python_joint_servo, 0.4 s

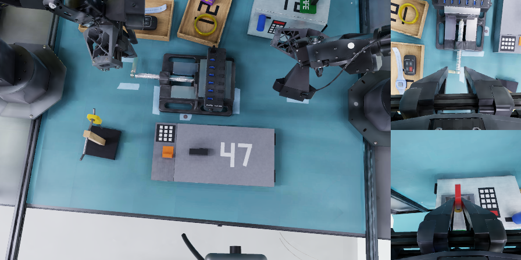R joints -5 -2 45 -43 58 -58, 141 -224 81, 57 -10 -82, 19 98 0, 7. L joints 9 -24 40 -2 49 5, 41 164 183, 4 -42 -91, -100 -8 -1, 25. Camera -250 14 790, 20 1 -98, 8 -100 1
right.servo_j([-0.088, -0.034, 0.793, -0.746, 1.019, -1.008])
right.gripper.move(0.007)
left.servo_j([0.157, -0.427, 0.689, -0.040, 0.853, 0.089])
left.gripper.move(0.025)

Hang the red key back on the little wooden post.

right.servo_j([0.058, -0.059, 0.722, -0.647, 1.162, -0.964])
right.gripper.move(0.000)
left.gripper.move(0.024)
